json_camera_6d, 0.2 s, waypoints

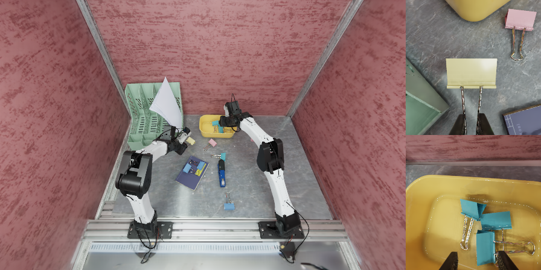R 129 -81 1062, -31 2 95, 95 1 31, 41. L -107 66 983, 42 9 90, 75 52 -41, 15. Camera 886, 1 -61 -79
{"right": {"position": [0.129, -0.081, 1.062], "rotation": [0.004, -1.000, 0.022, 0.951, 0.011, 0.308], "gripper": 0.041}, "left": {"position": [-0.107, 0.066, 0.983], "rotation": [0.504, -0.851, -0.146, 0.754, 0.516, -0.407], "gripper": 0.015}}

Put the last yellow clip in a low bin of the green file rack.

{"right": {"position": [0.128, -0.102, 1.039], "rotation": [0.007, -0.999, -0.033, 0.946, -0.004, 0.323], "gripper": 0.041}, "left": {"position": [-0.107, 0.066, 0.983], "rotation": [0.504, -0.851, -0.146, 0.754, 0.516, -0.406], "gripper": 0.000}}
